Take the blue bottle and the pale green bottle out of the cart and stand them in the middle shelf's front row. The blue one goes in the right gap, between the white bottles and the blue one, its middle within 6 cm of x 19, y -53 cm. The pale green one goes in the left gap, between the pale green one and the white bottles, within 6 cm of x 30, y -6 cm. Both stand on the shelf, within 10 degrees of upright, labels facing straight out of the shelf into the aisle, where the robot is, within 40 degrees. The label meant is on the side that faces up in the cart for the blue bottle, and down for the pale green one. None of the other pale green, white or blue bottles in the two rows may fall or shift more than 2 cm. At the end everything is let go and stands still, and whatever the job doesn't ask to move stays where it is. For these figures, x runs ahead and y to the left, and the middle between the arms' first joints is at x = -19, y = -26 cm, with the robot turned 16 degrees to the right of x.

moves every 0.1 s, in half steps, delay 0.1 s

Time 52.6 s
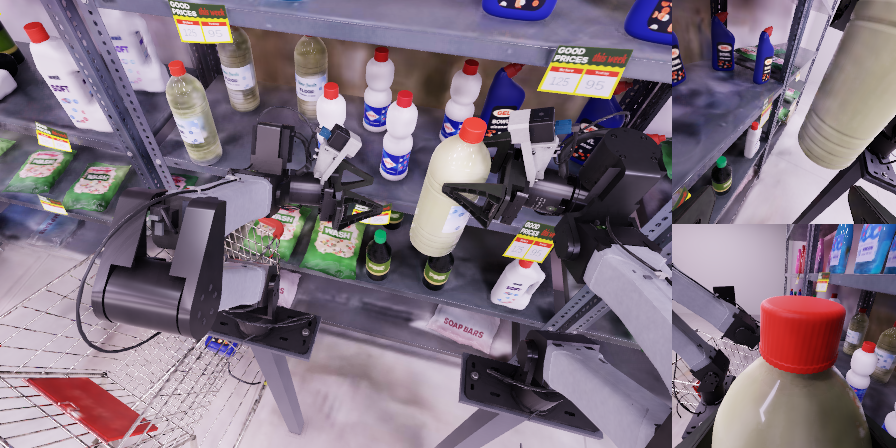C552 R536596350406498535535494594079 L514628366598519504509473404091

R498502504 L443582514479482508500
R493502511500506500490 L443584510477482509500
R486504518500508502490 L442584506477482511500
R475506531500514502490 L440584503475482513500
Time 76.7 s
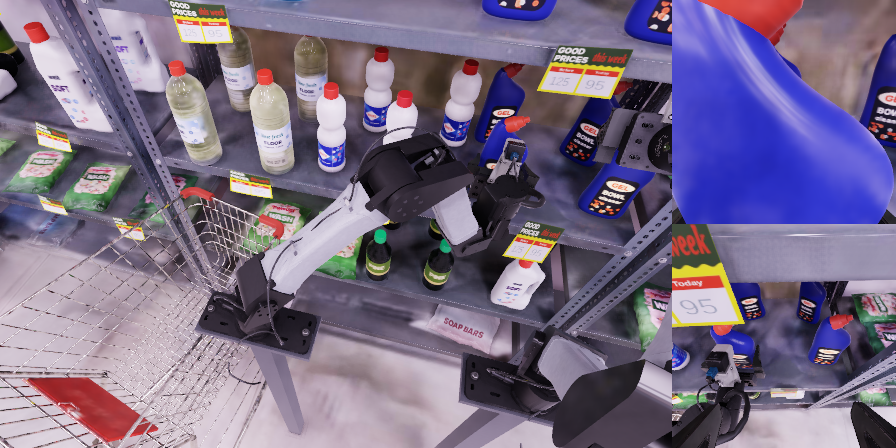C552 R603592359523554581596500473092 L586647408532500595595500468091

L493512487
L489502473
L487494459
L479486438
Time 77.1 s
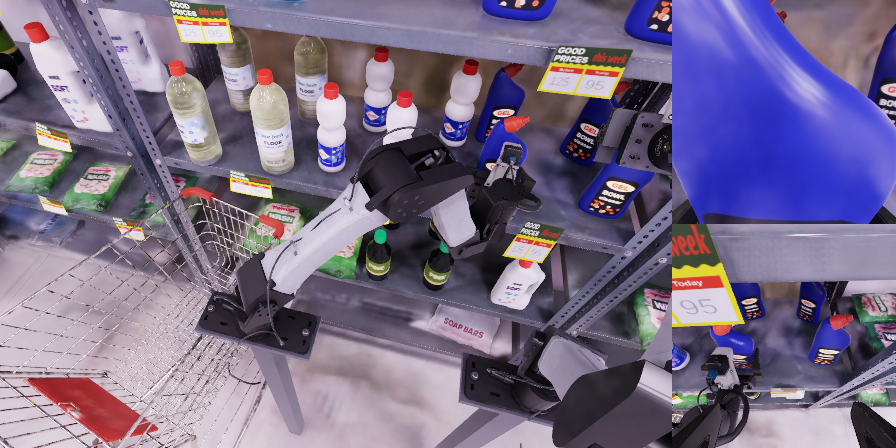C552 R603592359523554581596500473092 L584650407533502594594502467091

L478466426
L480446426503496494500
L485428435505496487500
L488426447504496485500
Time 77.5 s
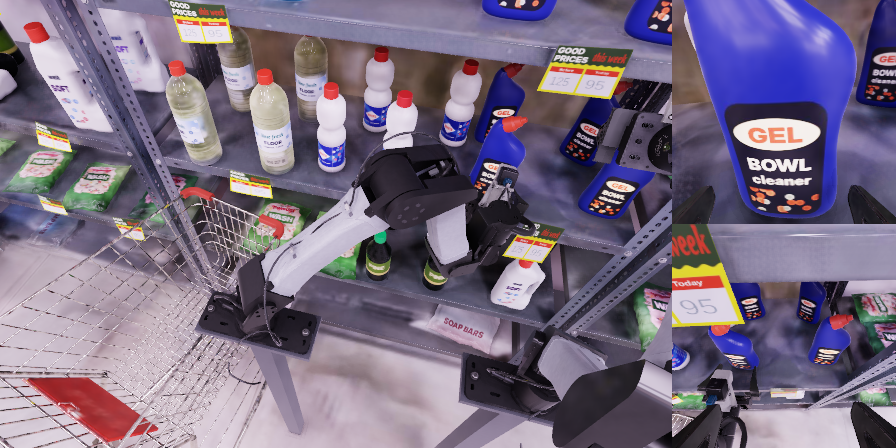C552 R603592359523554581596500473092 L580655396533506594594507467091

L489434455505496487500
L490444463503498488500
L492446467503498490500
L495446470503498488500
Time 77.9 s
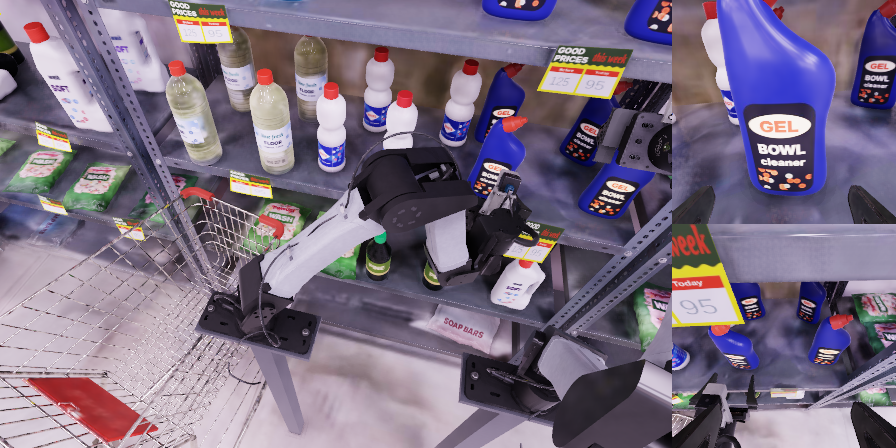C552 R603592359523554581596500473092 L578652390532505595594507468091

L499444472505500487500
L499446470503500488500
L499448472503500490500
L499448474503500490500
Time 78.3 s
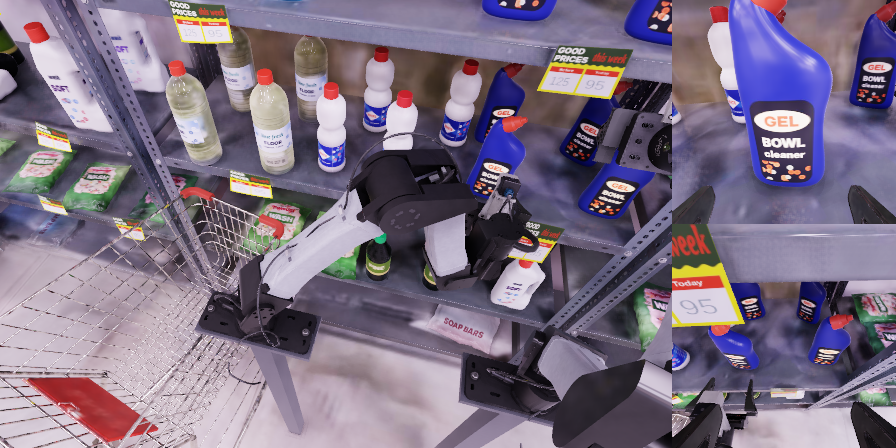C552 R603592359523554581596500473092 L577651388532504595595506468091

L502450480503500490500
L502452484503500490500
L502452486503500488500
L502452486503500488500
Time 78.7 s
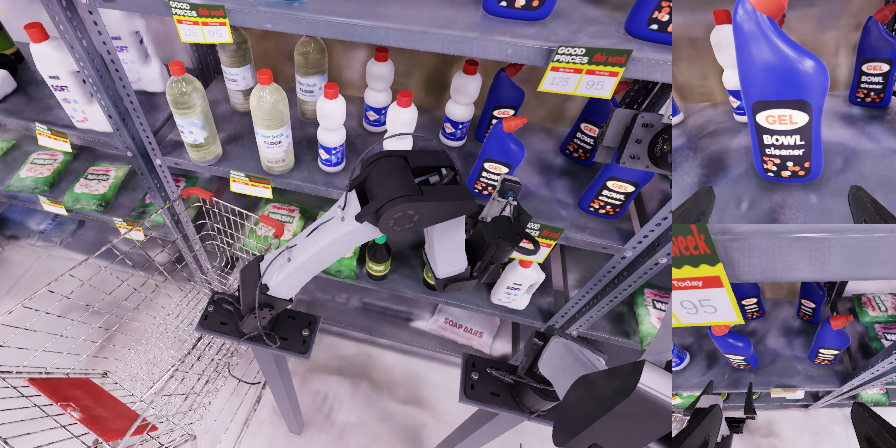C552 R603592359523554581596500473092 L576651386531504595595507468091

L504452485503502488500
L505452487503502488500
L505458489503502490500
L503476494
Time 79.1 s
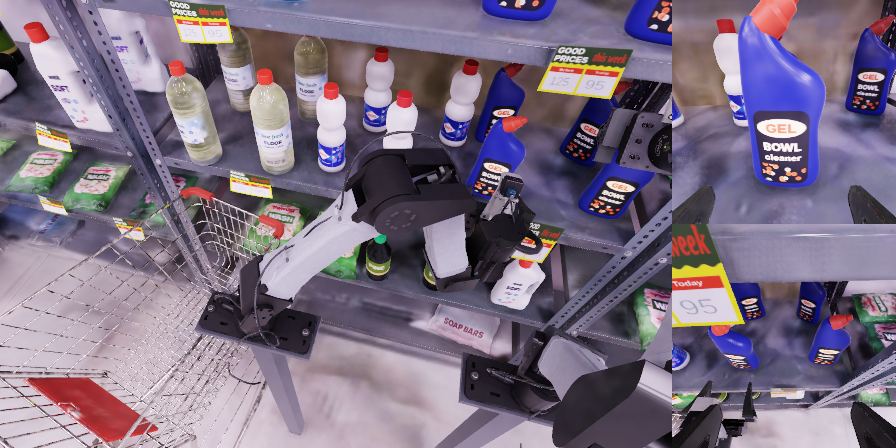C552 R603592359523554581596500473092 L577647385532502595595503468091

L500494498
hold
hold
hold
